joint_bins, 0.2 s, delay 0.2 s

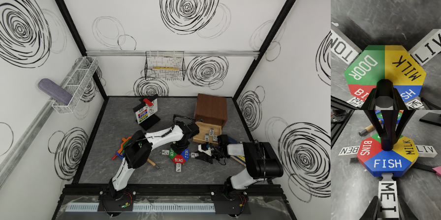R joints 0 91 25 -14 -63 -78, 205 -155 34, 8 89 -45, 100 -10 0, 26. L joints -58 121 100 -69 0 -97, 220 -40 68, 0 0 -100, 63 -77 0, 26. Camera -137 52 894, 64 -1 -77, 0 -100 1

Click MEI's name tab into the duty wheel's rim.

129 129 127 131 128 130 52 128 128 128 128 128 128 52
